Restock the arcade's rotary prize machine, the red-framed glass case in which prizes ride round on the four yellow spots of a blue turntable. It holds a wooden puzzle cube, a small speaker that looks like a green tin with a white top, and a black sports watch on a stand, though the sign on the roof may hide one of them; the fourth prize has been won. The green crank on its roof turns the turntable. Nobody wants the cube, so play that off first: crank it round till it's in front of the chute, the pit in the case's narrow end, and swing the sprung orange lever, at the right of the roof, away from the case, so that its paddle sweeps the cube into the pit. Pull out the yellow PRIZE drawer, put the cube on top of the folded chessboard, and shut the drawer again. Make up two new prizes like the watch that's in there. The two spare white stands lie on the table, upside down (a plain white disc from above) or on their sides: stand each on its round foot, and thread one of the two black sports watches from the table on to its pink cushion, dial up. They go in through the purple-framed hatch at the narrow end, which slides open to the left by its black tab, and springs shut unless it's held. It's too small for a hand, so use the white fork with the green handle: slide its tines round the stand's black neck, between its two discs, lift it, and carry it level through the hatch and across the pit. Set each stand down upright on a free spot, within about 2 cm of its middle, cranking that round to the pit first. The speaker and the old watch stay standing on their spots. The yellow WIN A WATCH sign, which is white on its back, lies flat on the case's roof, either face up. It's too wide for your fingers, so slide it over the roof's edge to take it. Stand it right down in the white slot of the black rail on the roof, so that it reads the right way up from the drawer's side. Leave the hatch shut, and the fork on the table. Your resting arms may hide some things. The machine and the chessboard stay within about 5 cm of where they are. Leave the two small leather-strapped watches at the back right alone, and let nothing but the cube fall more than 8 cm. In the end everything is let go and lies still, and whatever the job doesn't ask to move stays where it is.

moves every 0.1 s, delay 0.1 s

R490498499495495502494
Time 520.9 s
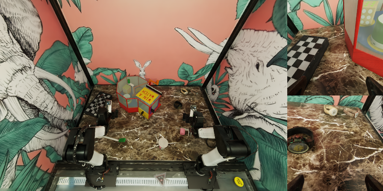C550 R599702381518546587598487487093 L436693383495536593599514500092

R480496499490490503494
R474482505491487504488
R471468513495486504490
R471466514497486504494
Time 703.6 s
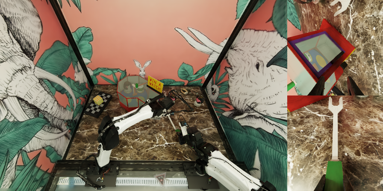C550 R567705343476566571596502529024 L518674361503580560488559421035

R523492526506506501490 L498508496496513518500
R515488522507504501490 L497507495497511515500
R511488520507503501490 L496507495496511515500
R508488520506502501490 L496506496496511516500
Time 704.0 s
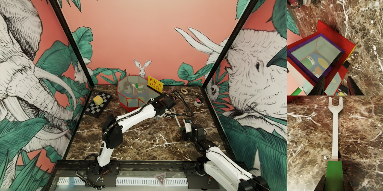C550 R576708348484568572598501520024 L517676362499582558473555421035

R508489521506502501490 L497506497497511516500
R509488520506503501490 L495507497497510515500
R503486519507501501490 L494508496496511516500
R500487518506500501490 L495507498496512517500
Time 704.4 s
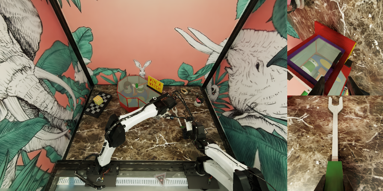C550 R579709351487569571599501517024 L517677363496582557460551424035

R498488518505499501490 L496508499496512517500
R498489517504499501490 L496509500496511517500
R498491515504499500490 L496510500496511516500
R498491512503499500490 L496508499497509514500
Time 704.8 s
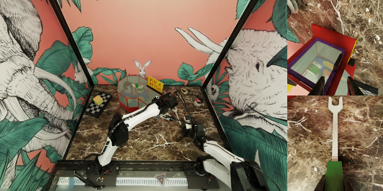C550 R578709354487569571599501517024 L518678365493582556448545427035

R499491509503500501490 L494505496497506511500
R500491507503500501490 L494503495498504508500
R501491505503500501490 L494502495498503507500
R500491505503500501490 L494503495498502506500
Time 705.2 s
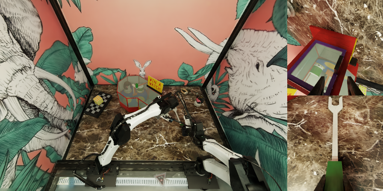C550 R578709355487569572599501517024 L518679365491582556443542429035

R500491505503500501490 L495503495498501505500
R499491505503500500490 L496502496498501504500
R500492504 L497502496499501503500
R500494503 L499502497
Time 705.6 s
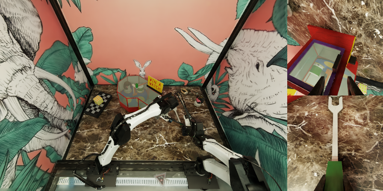C550 R578708356486567573598501517024 L517679365489583555441539429035

R501497501 L500501498
L500501498
L500501498
hold
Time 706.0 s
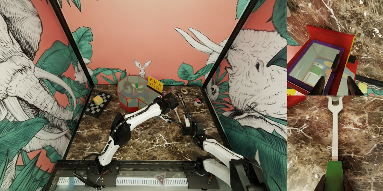C550 R578707357486567573598501518024 L517679364488583555440538430035

hold
hold
hold
hold
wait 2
